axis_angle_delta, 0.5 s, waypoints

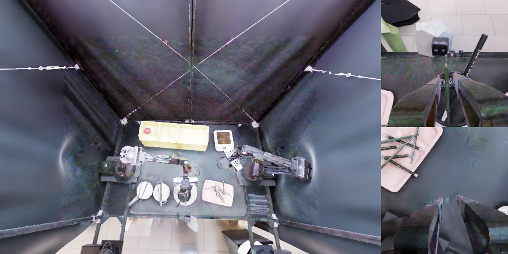R 10 -242 217, -18 31 -93, 86 51 0, 16. L -173 14 173, -83 -4 -55, -6 100 2, 14. Camera -216 3 1248, 44 -1 -90, 2 -100 2

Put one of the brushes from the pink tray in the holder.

right position: 0.0 0.0 0.0; rotation: 0.40 -0.81 0.43 0.1; gripper: 1.6
left position: 1.1 -6.0 5.0; rotation: -0.21 -0.66 0.72 15.8; gripper: 2.4
